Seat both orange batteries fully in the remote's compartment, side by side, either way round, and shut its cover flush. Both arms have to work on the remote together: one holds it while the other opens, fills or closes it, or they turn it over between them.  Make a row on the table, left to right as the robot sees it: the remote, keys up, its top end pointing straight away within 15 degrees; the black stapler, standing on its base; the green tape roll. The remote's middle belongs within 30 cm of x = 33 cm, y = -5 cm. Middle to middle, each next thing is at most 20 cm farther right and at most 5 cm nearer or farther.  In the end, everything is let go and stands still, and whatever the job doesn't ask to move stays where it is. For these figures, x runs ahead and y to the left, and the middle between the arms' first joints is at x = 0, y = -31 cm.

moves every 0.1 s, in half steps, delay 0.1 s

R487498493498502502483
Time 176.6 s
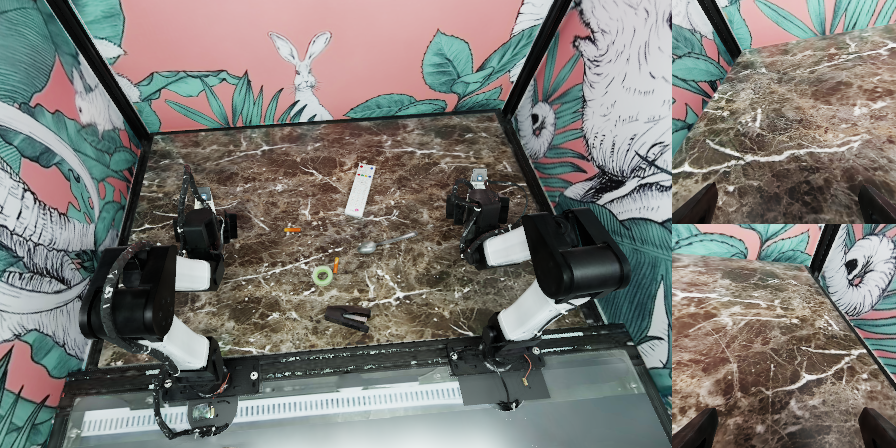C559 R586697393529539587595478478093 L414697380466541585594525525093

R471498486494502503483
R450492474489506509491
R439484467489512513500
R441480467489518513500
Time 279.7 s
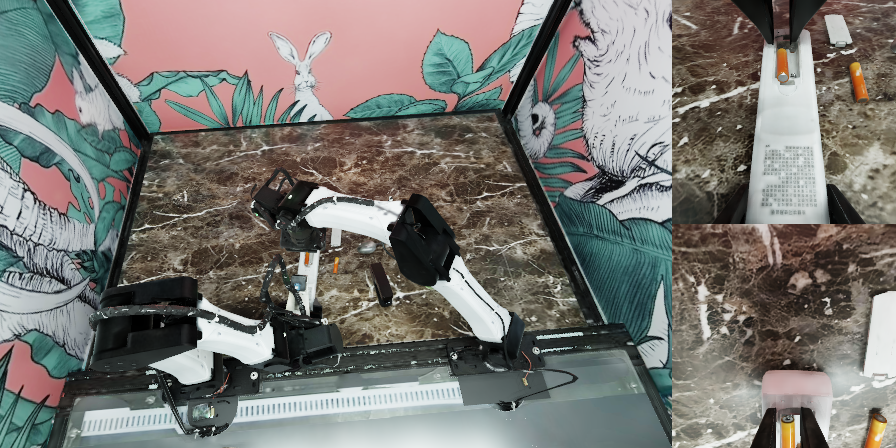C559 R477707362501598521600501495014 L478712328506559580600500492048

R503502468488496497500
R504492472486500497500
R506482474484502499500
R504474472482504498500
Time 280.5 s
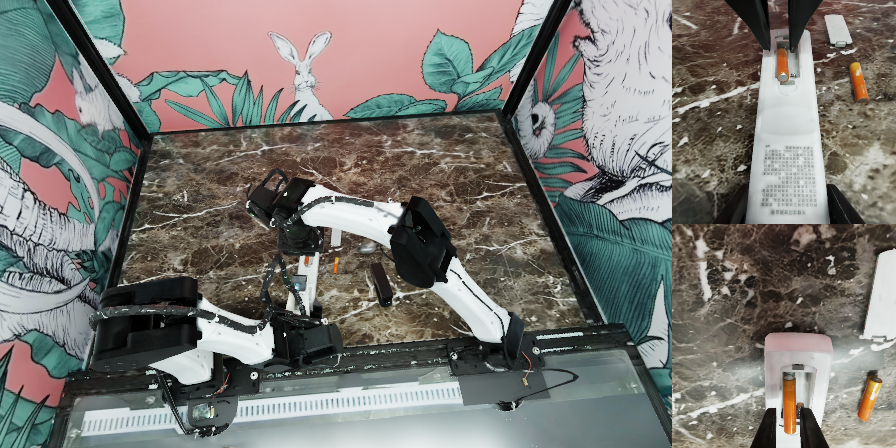C559 R477704356501599511600499495014 L478712328506559580600500492048

R505490488490506501500
R502490494494504501500
R500490498496504502500
R498490500
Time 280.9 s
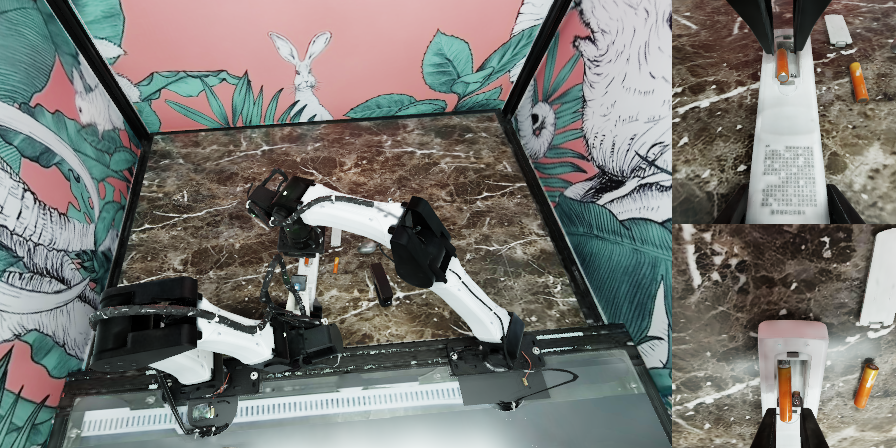C559 R478703354502600507600498494014 L478712328506559580600500492048

R498490500
R500492500
R500494500
R500494500
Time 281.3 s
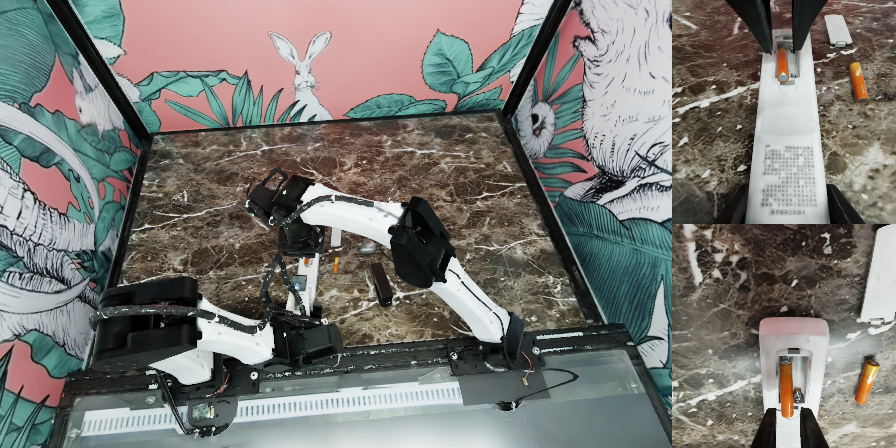C559 R477703353502600506600498493014 L478712328506559580600500492048

R498494502
R500496502
hold
R500504498500500500485
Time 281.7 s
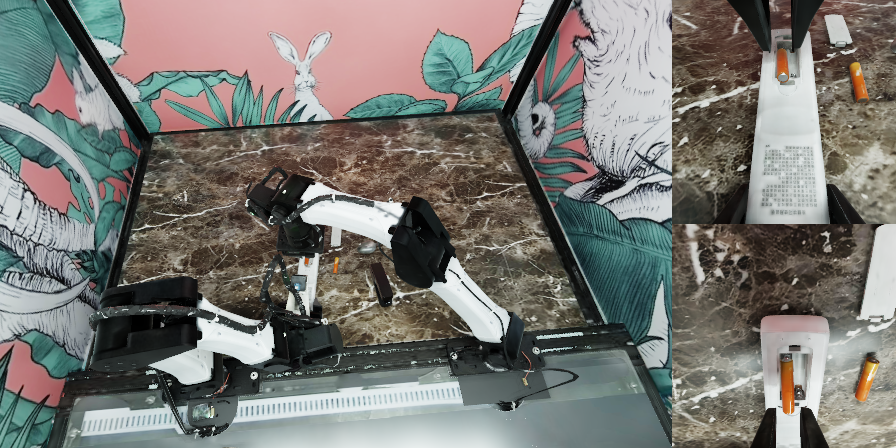C559 R477702353502600506600499493014 L478712328506559580600500492048

R500510498500500500485
R502520496
R504530494
R506526495
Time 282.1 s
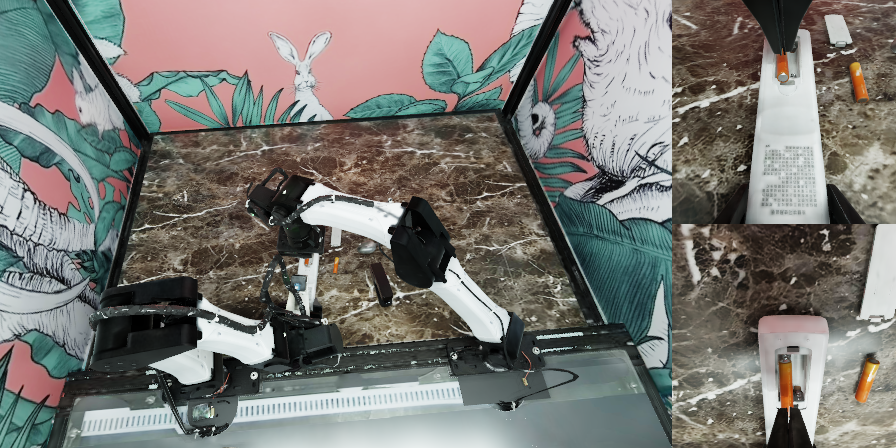C559 R478704353503600505600498493000 L478712328506559580600500492048

R502518498
R502516500
R502516500
R504522502
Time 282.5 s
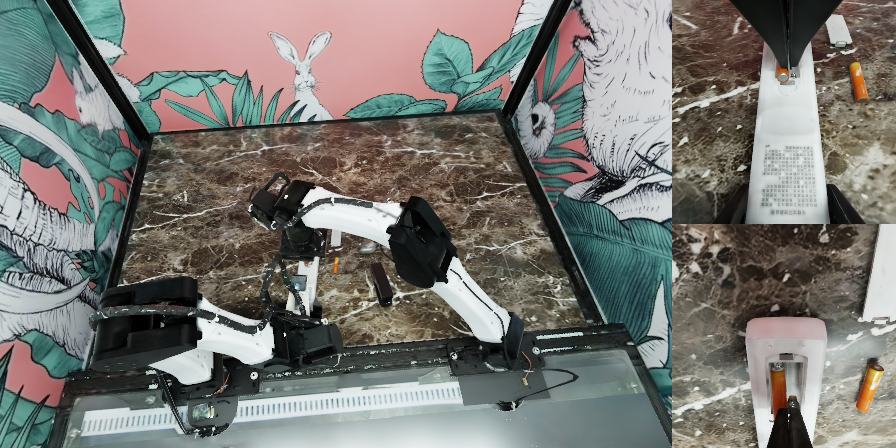C559 R478706353503600505600498493000 L478712328506559580600500492048

R506526504
R508528505
R507532507
R509532507
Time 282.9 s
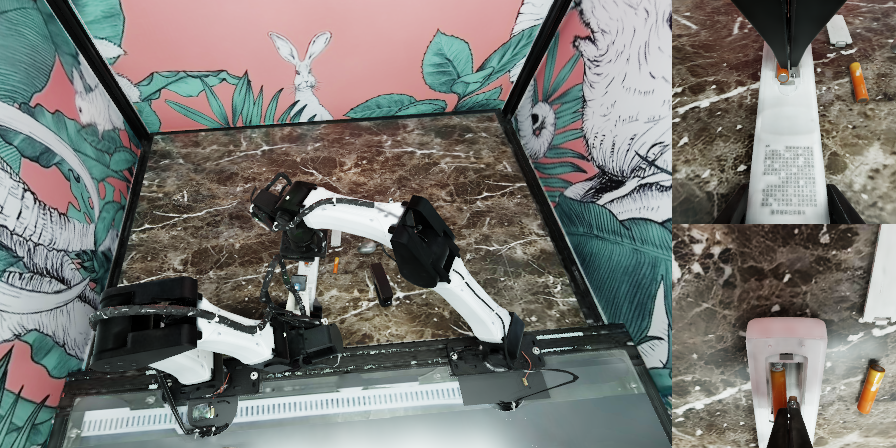C559 R478706353502600506600499493000 L478712328506559580600500492048

R509534507
R509534507
R509534507
R510534505
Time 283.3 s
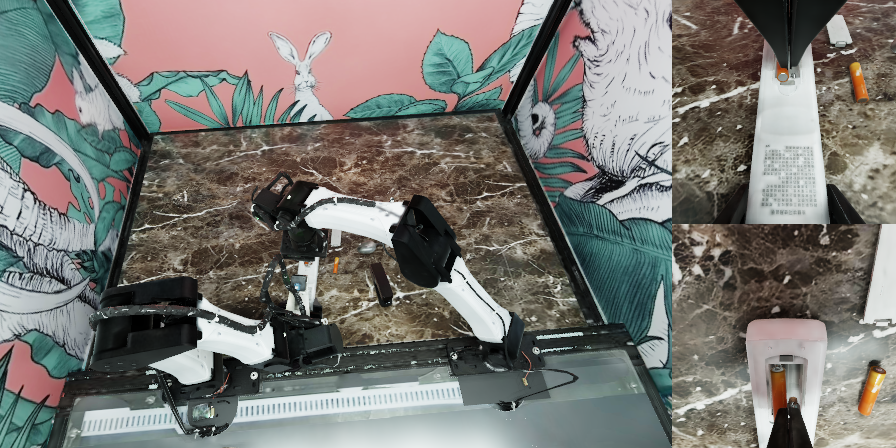C559 R478706353501600506600500492000 L478712328506559580600500492048

R510532505
R510532505
R510532505
R510532505
R509532507
R508524505
R506514504
R506492504
R504470504
R521462508498500498500
R546462508496500498500
R568480506492502497500
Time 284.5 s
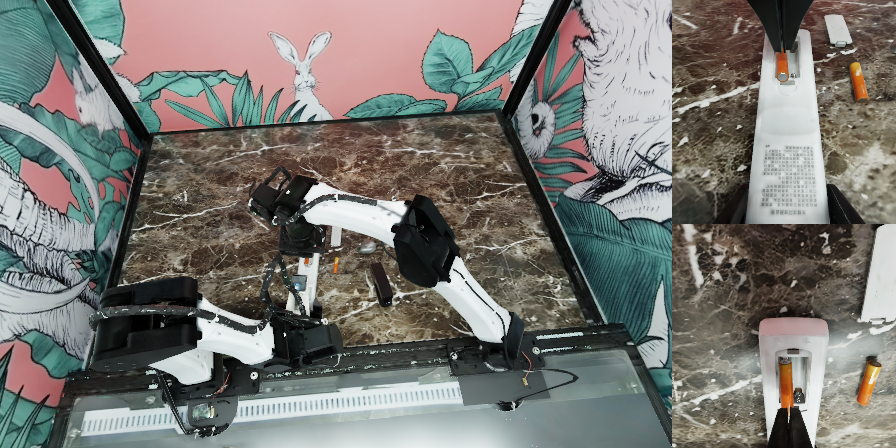C559 R478703354500600505600500492000 L478712328506559580600500492048

R568476506
R552472504498498506500
R532474505501496508500
R522482504501496508500
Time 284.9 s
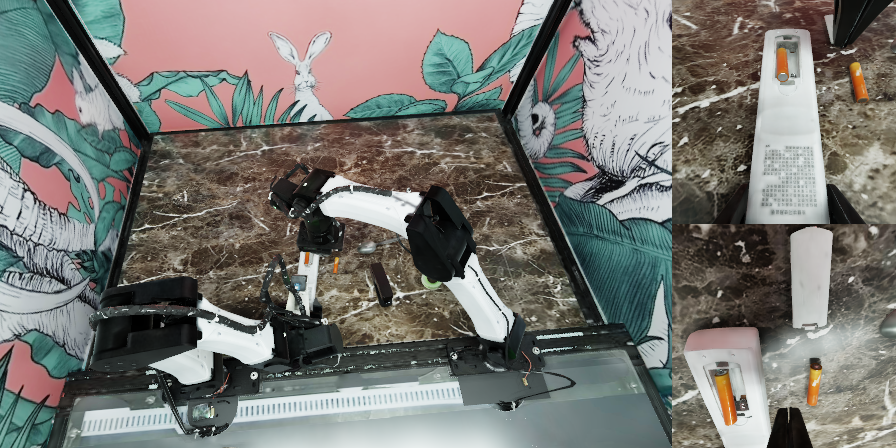C559 R489703354504600500599496488000 L478712328506559580600500492048

R518486503501496508500
R518486503501496508500
R518482505501496508500
R516480505501496508500
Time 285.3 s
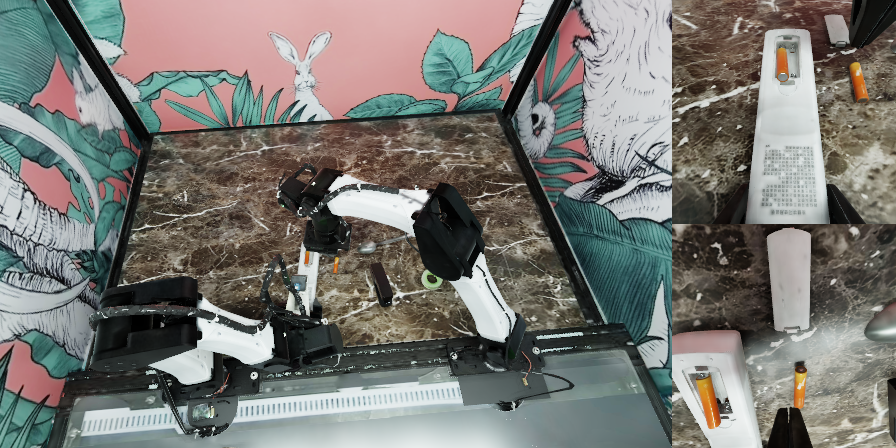C559 R493703354504600499599496488000 L478712328506559580600500492048

R516480505501496508500
R514482503501496506500
R510484501501496506500
R504482500503496506500
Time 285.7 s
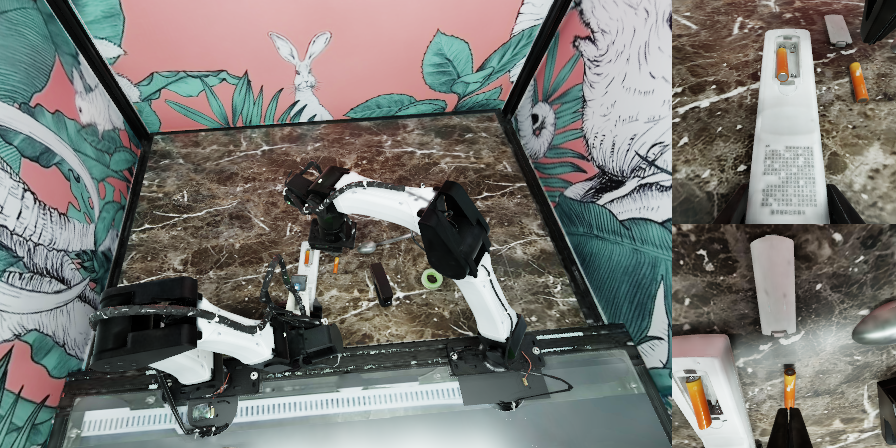C559 R495703355503600498599497487000 L478712328506559580600500492048

R504482500503496506500
R502482502504496504500
R502482500504496504500
R502484502504496504500
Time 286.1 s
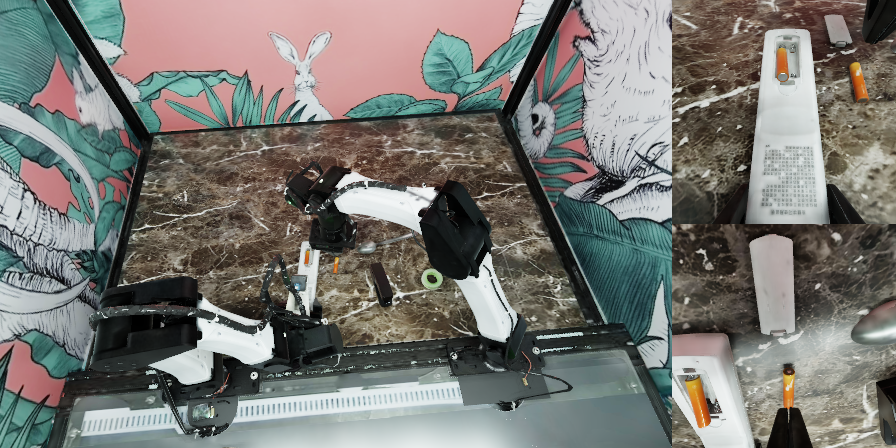C559 R495703355502600498599498488000 L478712328506559580600500492048

R502490500
hold
hold
R502504500
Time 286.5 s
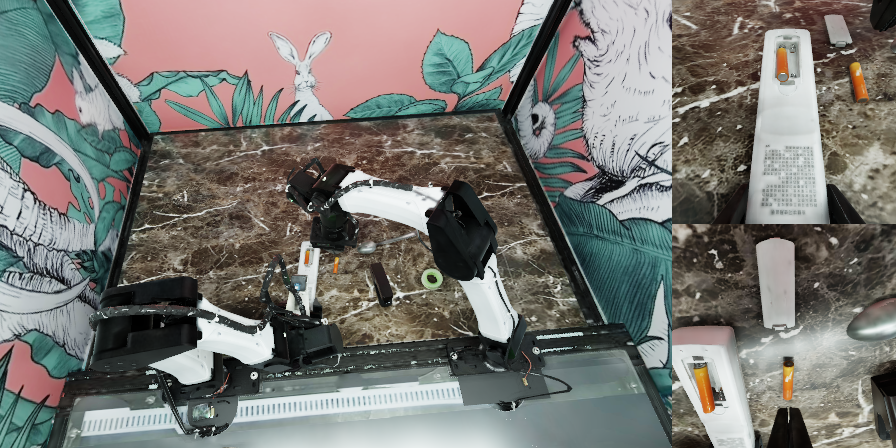C559 R495700355500600499599500489000 L478712328506559580600500492048

R502504502
R502504502
R502504500
hold
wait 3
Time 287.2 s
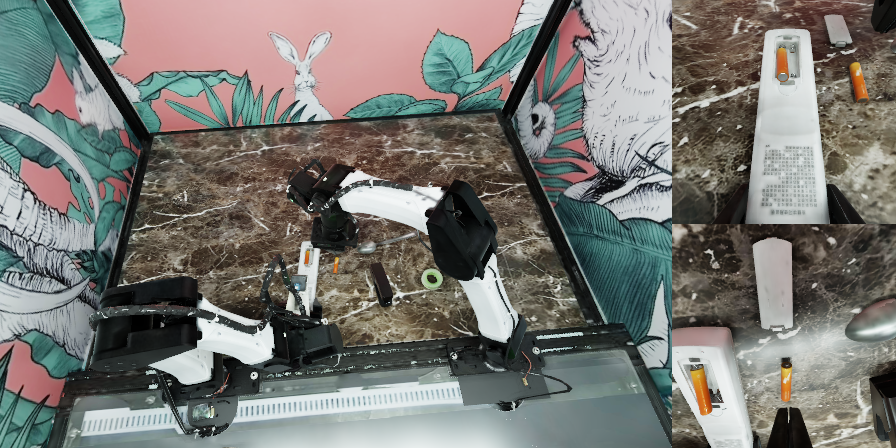C559 R495701355501600499599499489000 L478712328506559580600500492048

R490502499
R480502498
R454500496504498498500
R438502495506498499500
R443510489506498497500
R457516486503500492500
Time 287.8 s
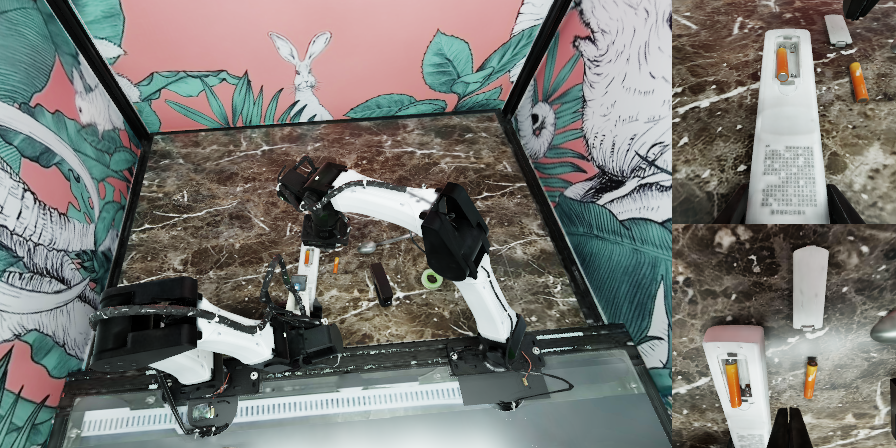C559 R488699355497600502600503492000 L478712328506559580600500492048

R468514493503502492500
R470512499505504492500
R476512496503504492500
R480512494503502492500
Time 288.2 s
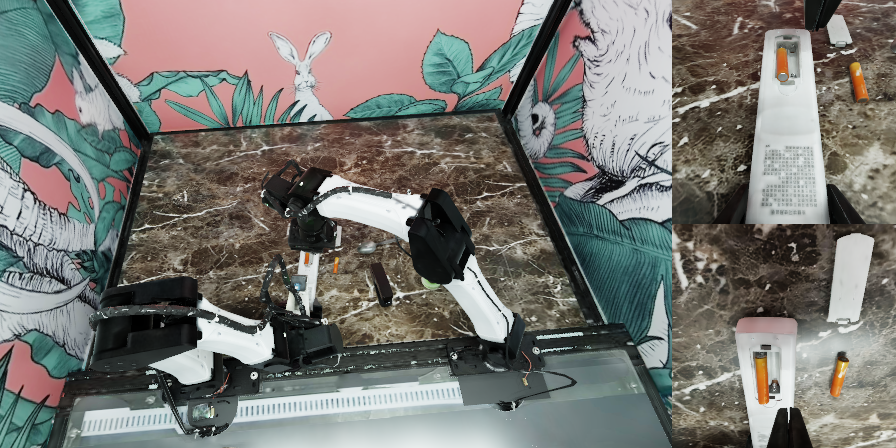C559 R482699354498600504600502493000 L478712328506559580600500492048

R484512495503502492500
R486514497503502492500
R484514497503502492500
R482514497502502494500
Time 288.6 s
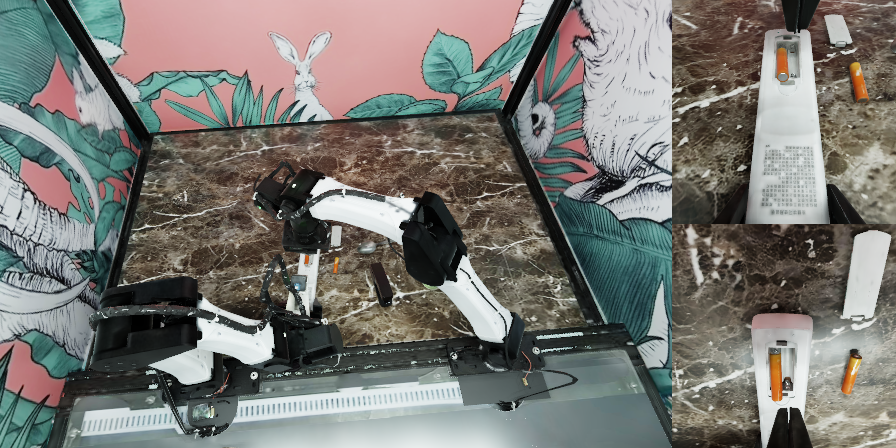C559 R479699354499600505600502494000 L478712328506559580600500492048

R486514495501502494500
R492514495501502494500
R496514498501504494500
R498516498501504494500
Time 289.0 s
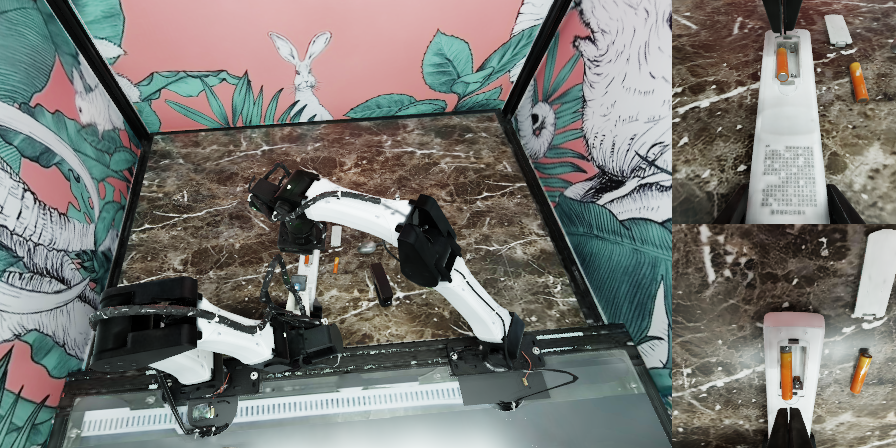C559 R477699353499600506600502494000 L478712328506559580600500492048

R498516498501504494500
R498516500501502494500
R498514498
R500508498
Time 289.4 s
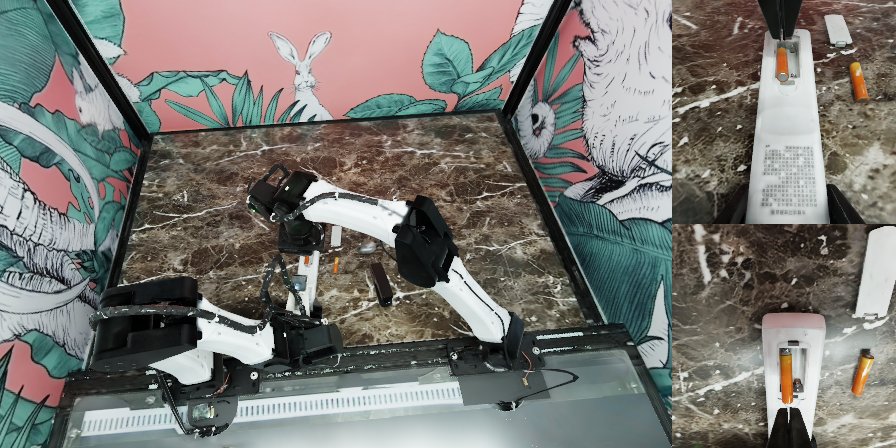C559 R477700353500600505600500493000 L478712328506559580600500492048

hold
hold
hold
hold
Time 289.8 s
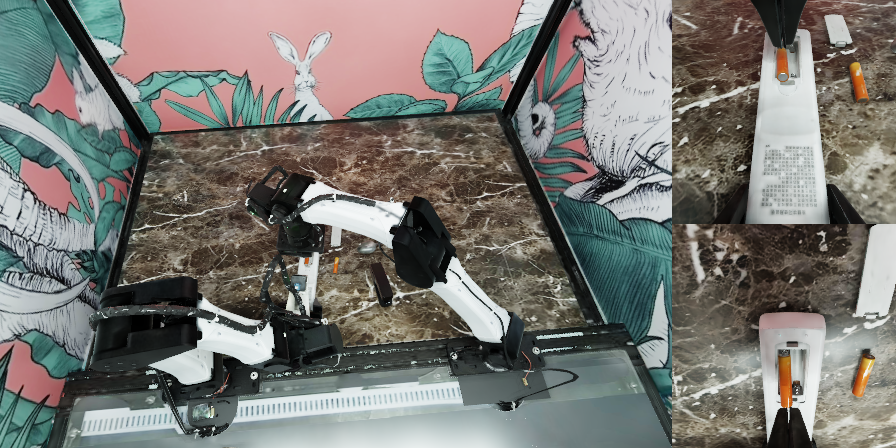C559 R477701353502600506600499493000 L478712328506559580600500492048

R500504500
R500510500
R502522498
R504534496
R506540495
R502532496
R496514500504500504500
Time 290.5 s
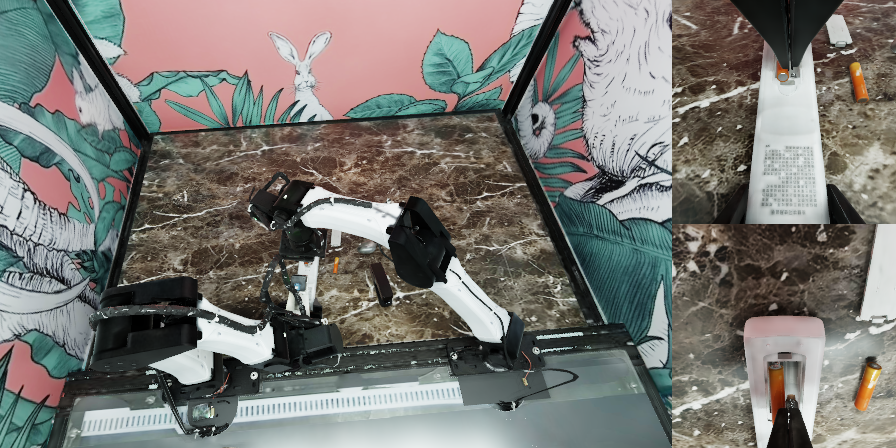C559 R479706352504600505600496493000 L478712328506559580600500492048

R496516500501500506500
R492510501501500508500
R496508500501500506500
R500510504
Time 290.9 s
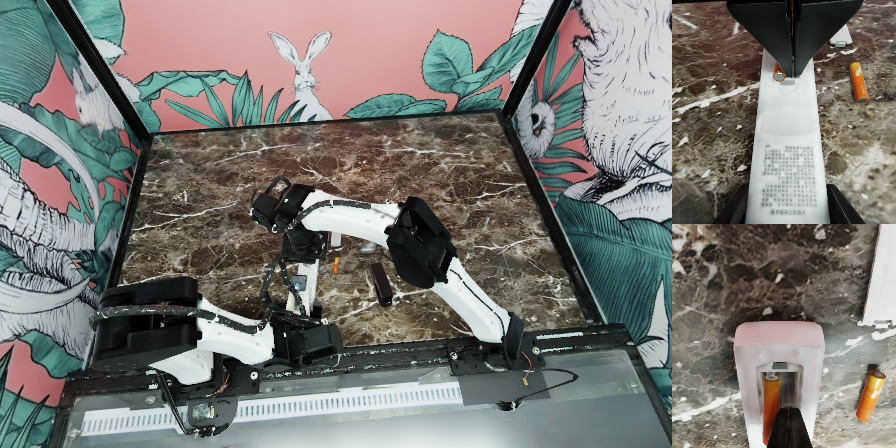C559 R479708352505600506600496493000 L478712328506559580600500492048

R503514506
R505518508
R507520511
R505522508
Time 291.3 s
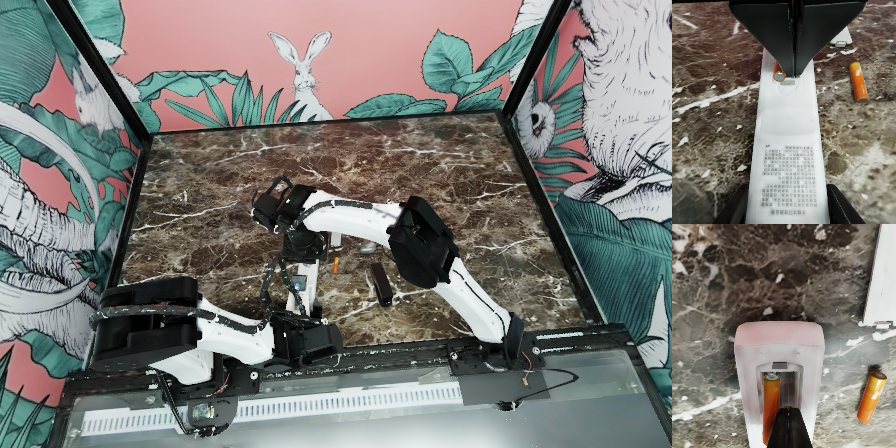C559 R479708352503600506600497493000 L478712328506559580600500492048

R507522511
R507522509
R505522508
R507522509
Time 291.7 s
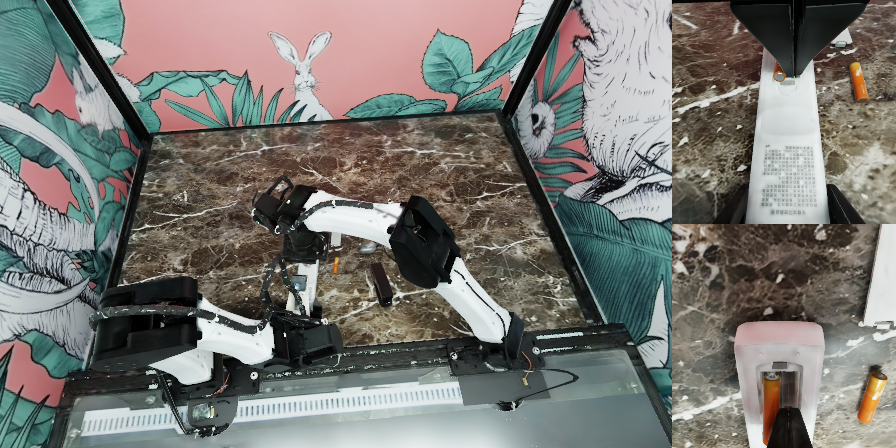C559 R479708352503600507600498493000 L478712328506559580600500492048

R507522509
R507522509
R507522509
R505522508
R505522508
R503512508
R501504508
R499480506
R496456506
R513448507496500502500
R538452505494502501500
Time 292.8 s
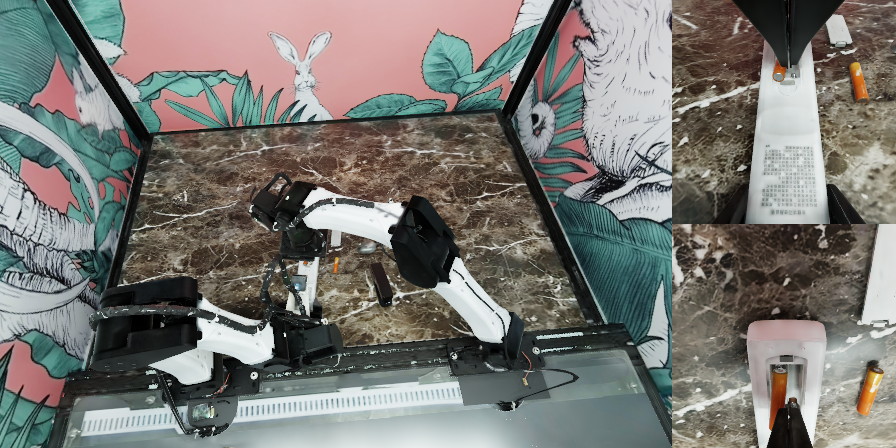C559 R478705353501600508600499492000 L478712328506559580600500492048

R566476502490502499500
R570476502490502501500
R554470503491500507500
R532472505495498512500
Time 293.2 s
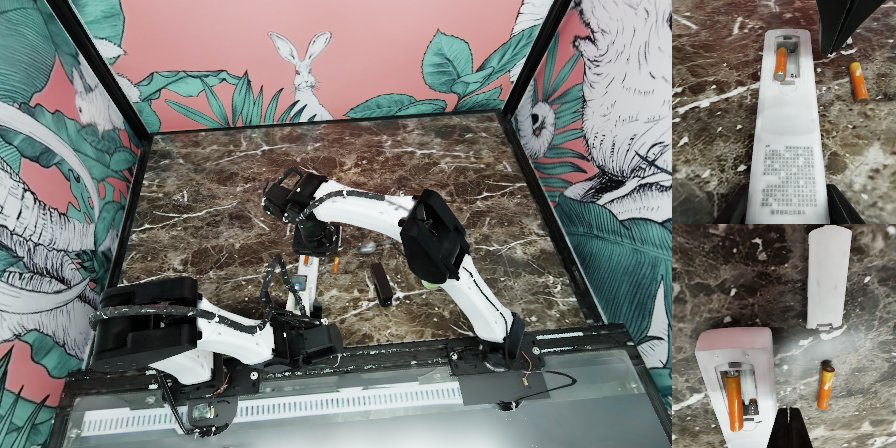C559 R487704354506600503599494489000 L478712328506559580600500492048

R522478500495496514500
R516482497495496512500
R514482497497496512500
R512480499497496512500
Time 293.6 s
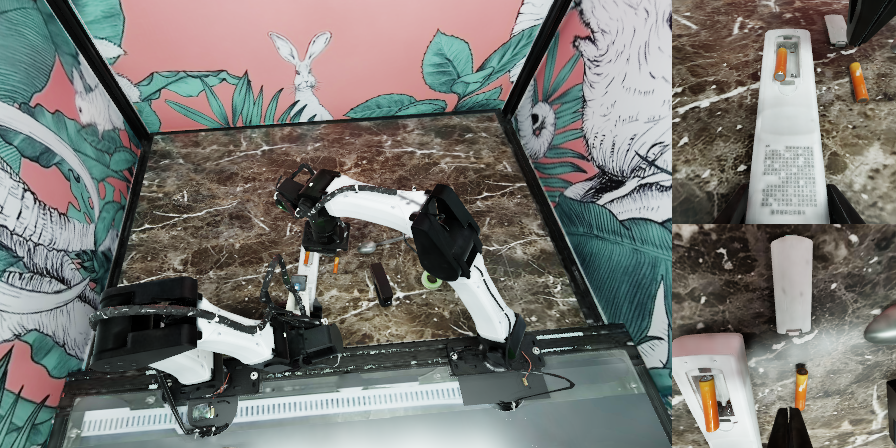C559 R492703355505600501599495488000 L478712328506559580600500492048

R514480499497498512500
R514478501497498512500
R514480501497498510500
R508480499497498510500
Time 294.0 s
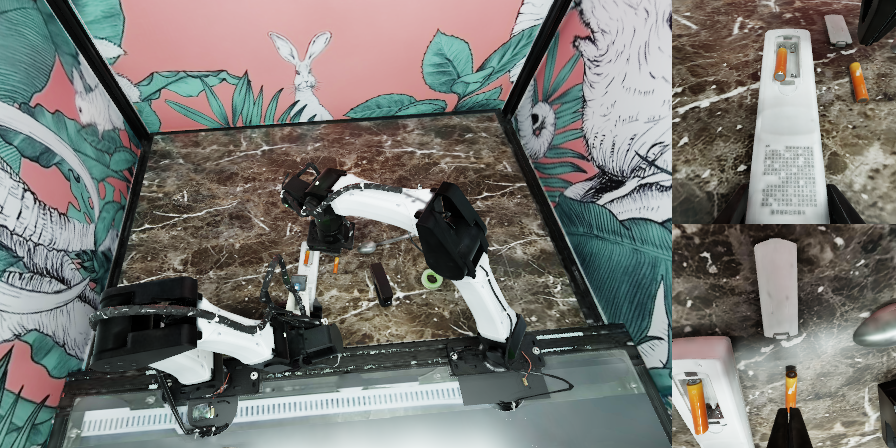C559 R495703355505600500599495488000 L478712328506559580600500492048

R502480496499496510500
R500480496499496510500
R500480496499496510500
R498478496499496510500
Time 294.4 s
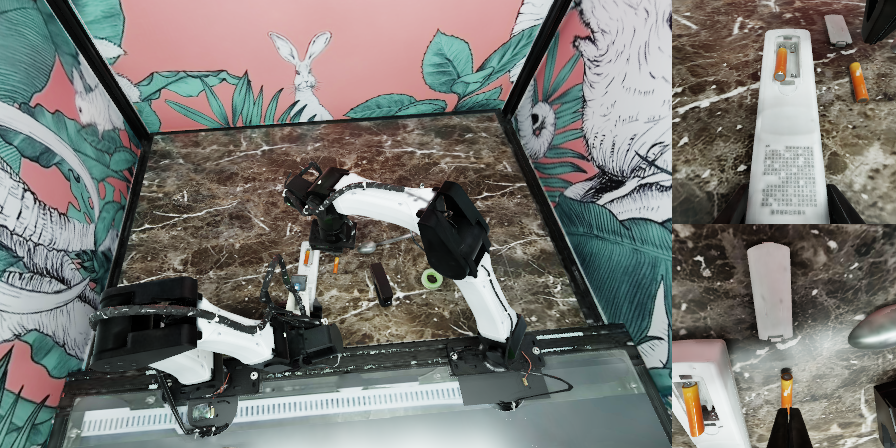C559 R495704356504600500599496488000 L478712328506559580600500492048

R500480496499496508500
R500480498499498508500
R500490500
hold
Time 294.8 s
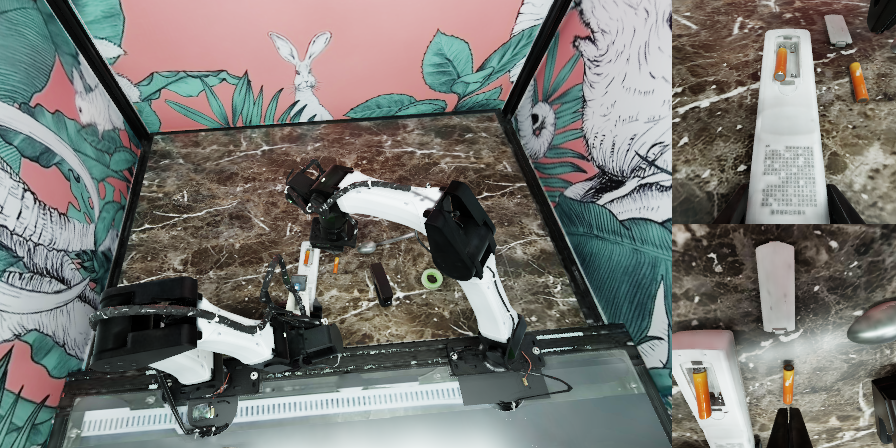C559 R495701355501600500599499489000 L478712328506559580600500492048

R500504498
R500504498
hold
hold
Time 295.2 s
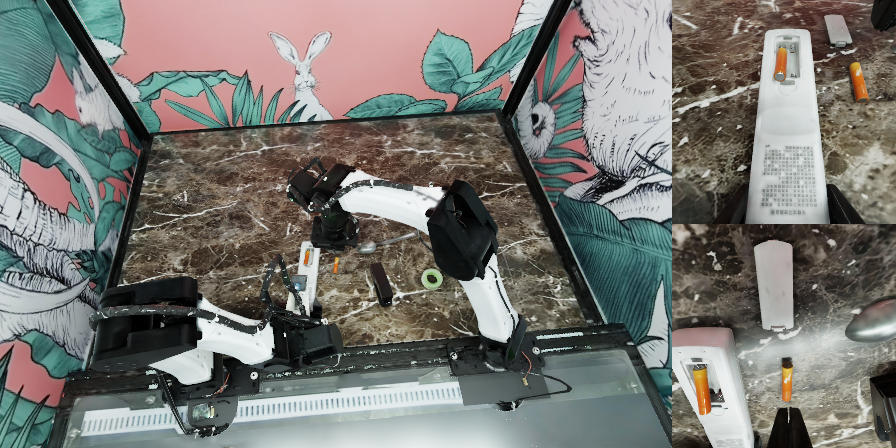C559 R495700355500600500599500489000 L478712328506559580600500492048

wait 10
R490504499
R480502498502498498500
R456502496504498498500
R438502493506496499500
R449506490506498497500
R461506491504500494500
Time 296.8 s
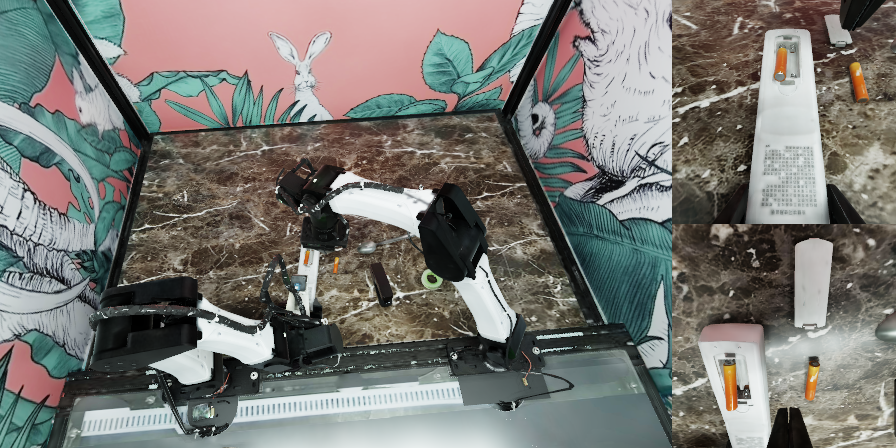C559 R488700355498600502600502492000 L478712328506559580600500492048

R472504496505502492500
R472502502507502493500
R478504498507502493500
R484506497505502492500
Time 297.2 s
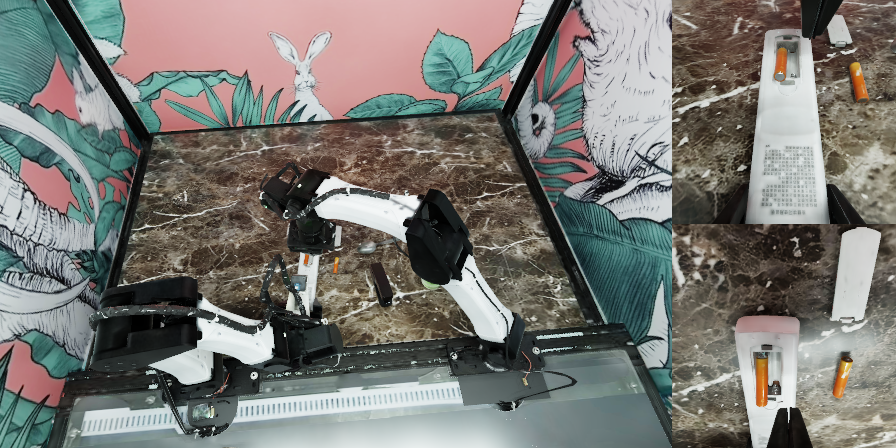C559 R482700354498600503600502493000 L478712328506559580600500492048

R488506497504502494500
R488504501504502494500
R488504501504502494500
R484504501504502494500
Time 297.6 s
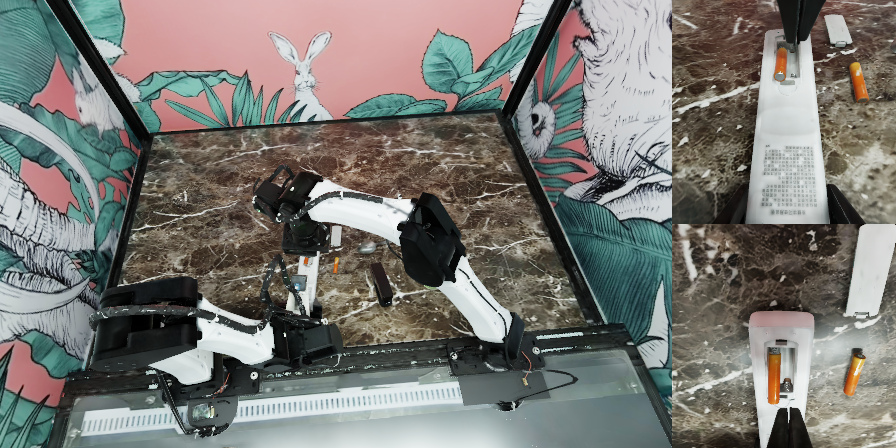C559 R479700353499600505600501494000 L478712328506559580600500492048

R488506499502502494500
R496506500502502494500
R502506500502502494500
R504504500502502494500
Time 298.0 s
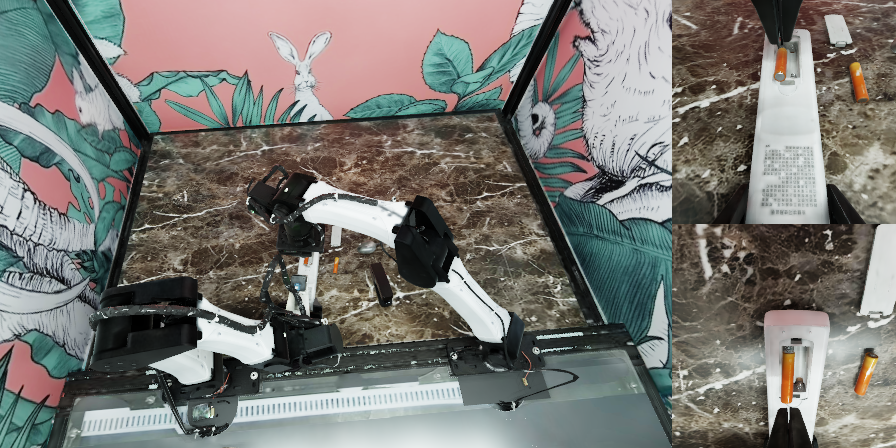C559 R477700353500600505600501494000 L478712328506559580600500492048

R502504500
R502504502
R500504502
R500504500
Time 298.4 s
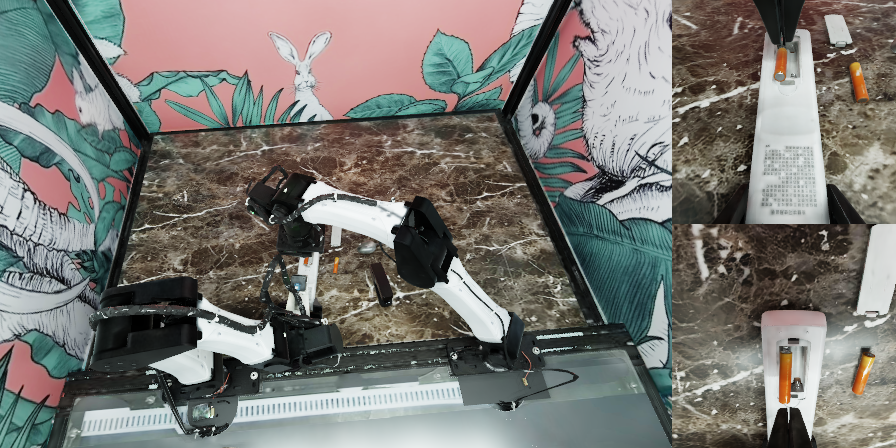C559 R477701353501600506600499493000 L478712328506559580600500492048

hold
hold
hold
R500506500
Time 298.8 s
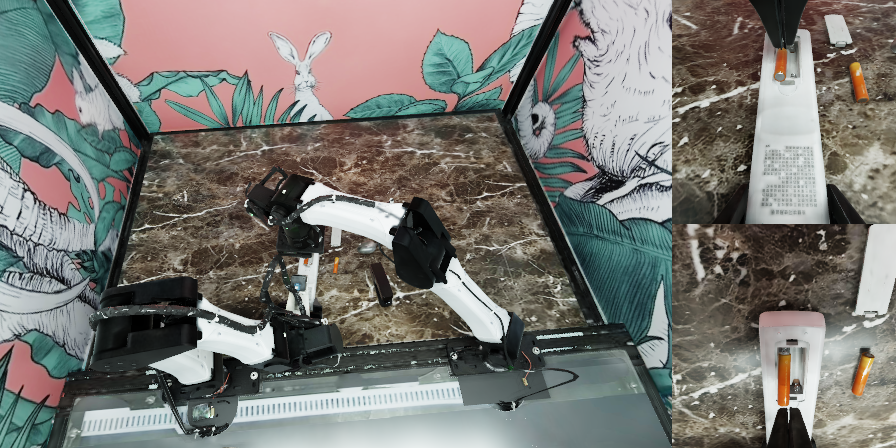C559 R477701353502600506600498493000 L478712328506559580600500492048

R500512500
R502526500
R506538499
R506542497
R502534498
R500522504503500506500
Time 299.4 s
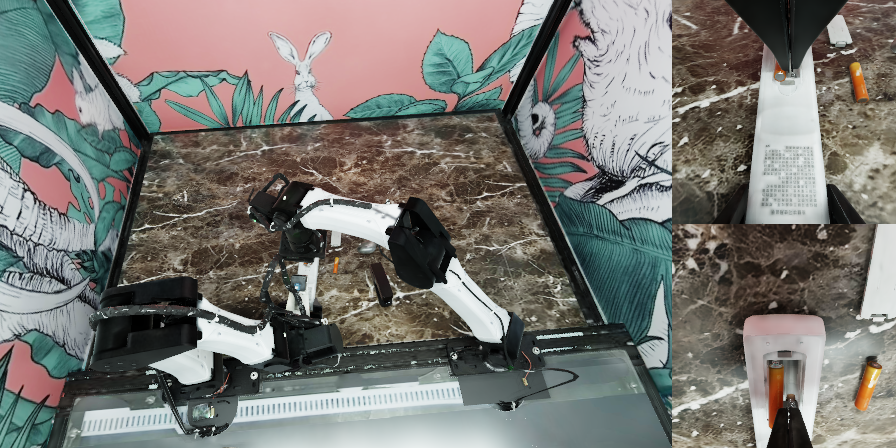C559 R479707352505600505600496493000 L478712328506559580600500492048

R500518504503500506500
R501514508503500506500
R505518510
R507522513
